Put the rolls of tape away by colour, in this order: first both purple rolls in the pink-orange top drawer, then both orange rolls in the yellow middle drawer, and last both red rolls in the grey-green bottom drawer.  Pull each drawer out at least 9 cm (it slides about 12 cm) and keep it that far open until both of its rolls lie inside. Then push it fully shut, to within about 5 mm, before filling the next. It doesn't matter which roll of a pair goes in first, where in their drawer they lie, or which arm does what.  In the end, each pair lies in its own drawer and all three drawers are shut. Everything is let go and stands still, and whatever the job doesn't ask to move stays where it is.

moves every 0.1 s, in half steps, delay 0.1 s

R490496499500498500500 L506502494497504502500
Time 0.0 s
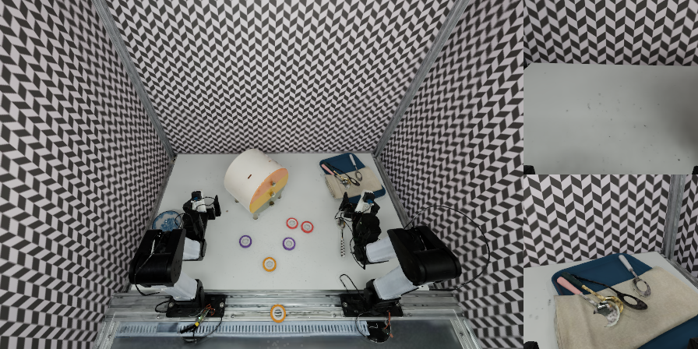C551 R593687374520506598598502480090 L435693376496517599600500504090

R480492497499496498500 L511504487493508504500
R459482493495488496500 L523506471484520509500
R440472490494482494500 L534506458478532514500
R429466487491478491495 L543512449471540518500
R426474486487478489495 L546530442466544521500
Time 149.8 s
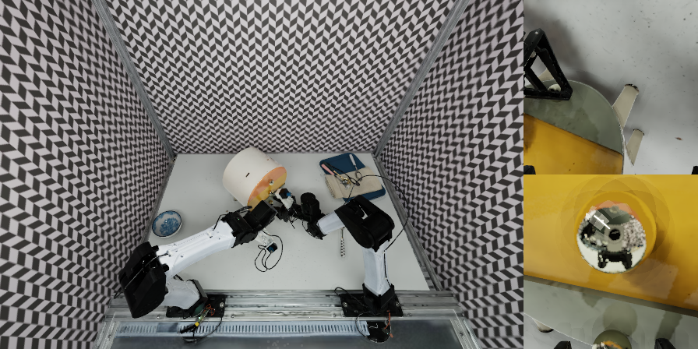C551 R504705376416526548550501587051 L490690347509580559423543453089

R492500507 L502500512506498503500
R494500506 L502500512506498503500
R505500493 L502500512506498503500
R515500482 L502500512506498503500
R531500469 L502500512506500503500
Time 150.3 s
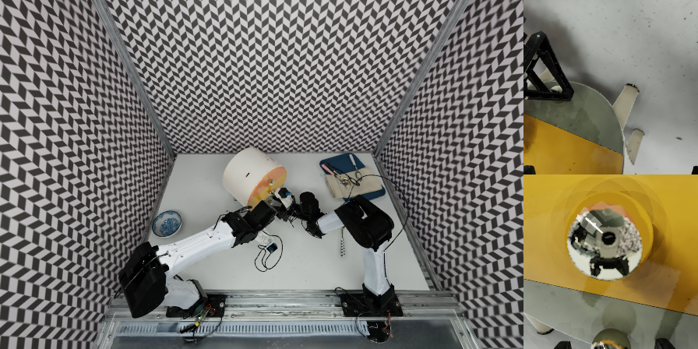C551 R504706376416527548550501587051 L490690347509580559423543453089

R540490462504506503500 L503500510
R541458463508506507505 L504502507
R539432467514506508505 L503504505
R537420472515504510517 L503504505
R535424476514504508515 L503504505
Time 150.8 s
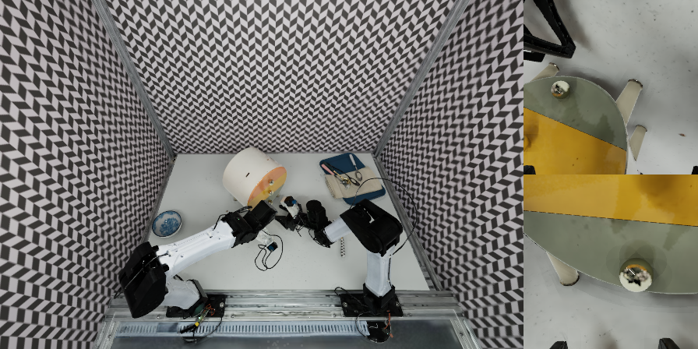C551 R512707366418531548551503586063 L490690348508579561423544454089

R528440480511502508508 L505506504
R523456480507502505519 L503506505
R521470479504502503519 L503506505
R519476480503502501510 L502506503
R516476484 L502506503
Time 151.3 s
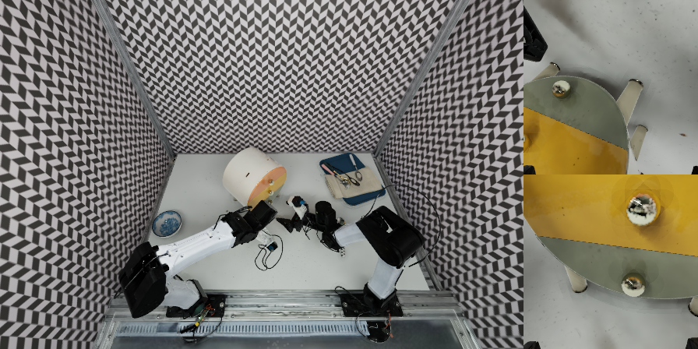C551 R516700362417527549551502586089 L490690348508579561423544454089

R516476487 L502506503
R516478487 L502506503
R517480486 L502506503
R515482490 L502506503
R511484491 L502506503
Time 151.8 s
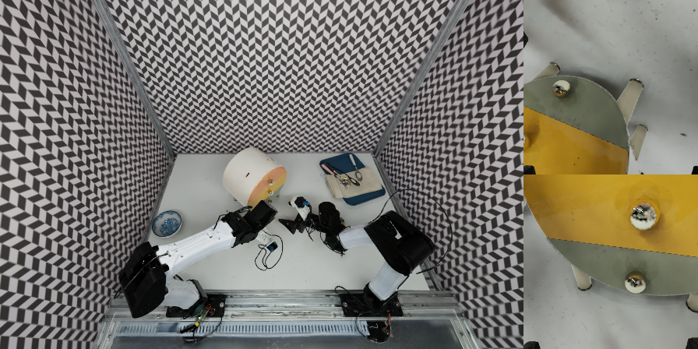C551 R518698360417527549551502586089 L490689349508579561423544454089

R509488495 L503506501
R507488496 L503506501
R507488496
R505488497
R505486497
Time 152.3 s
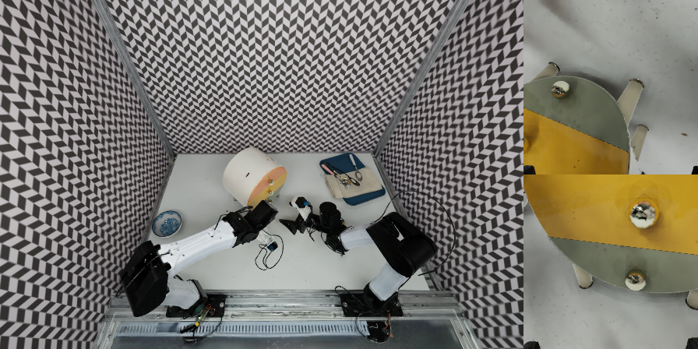C551 R519698360417528549551503586089 L490690349508579561422543454089

R505486497
R505486497
R505486497
R505486497
R505486497
R503488498
R503490501
R502494503
R502496503
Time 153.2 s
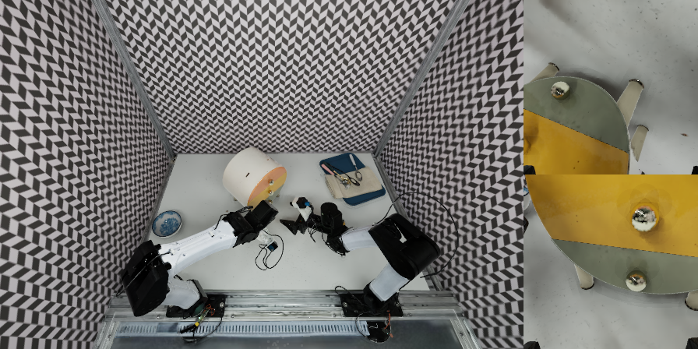C551 R519696359417527549551502586089 L490690349508579561422543454089

R502496503
R502496503
R502496503
R502496503
R502496503
R502496503
R502496503
R501496502
R501496502
R501496502
R501496502
R501496502
hold
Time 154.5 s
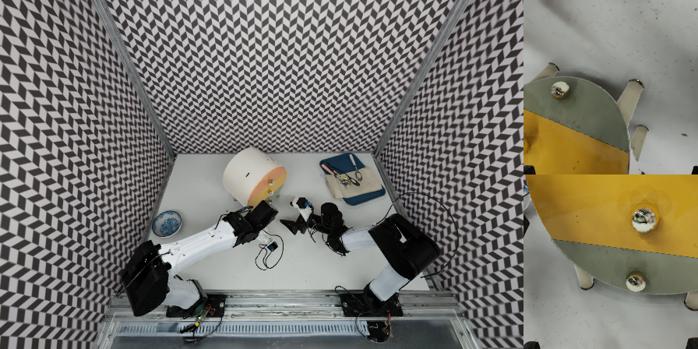C551 R519696359417526549551501586089 L490690349508579561422543454089

hold
hold
hold
hold
hold
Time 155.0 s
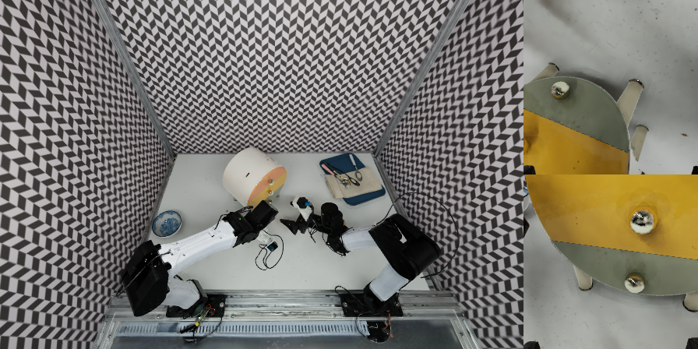C551 R519696359417526549551501586089 L490690349508579561422543454089

hold
hold
hold
hold
hold
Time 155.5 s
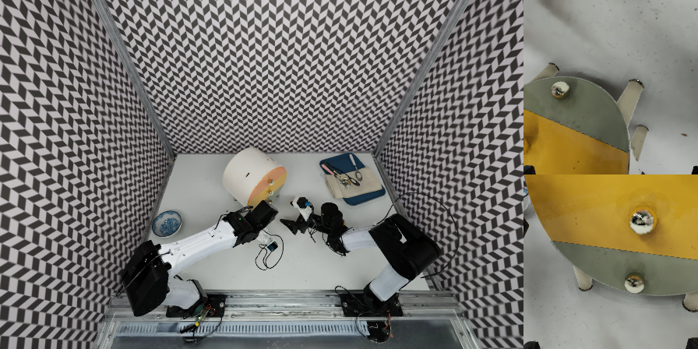C551 R519696359417526550552501586089 L490690349508579561422543454089

done
